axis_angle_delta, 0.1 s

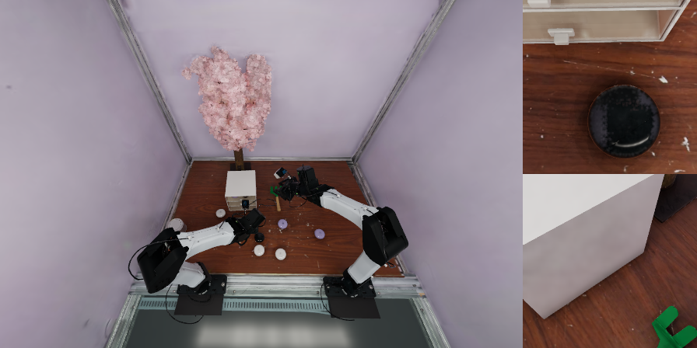R 386 -21 175, 45 69 -57, 83 -55 0, 47. L 251 131 71, 59 1 -81, 3 -100 0, 61. Camera -116 50 876, 64 2 -77, 1 -100 -1

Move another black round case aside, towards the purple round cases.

right position: 0.0 0.0 0.0; rotation: 0.10 -0.98 -0.20 0.1; gripper: 4.6
left position: 0.5 -0.5 -0.3; rotation: 0.16 -0.97 -0.16 3.0; gripper: 6.2
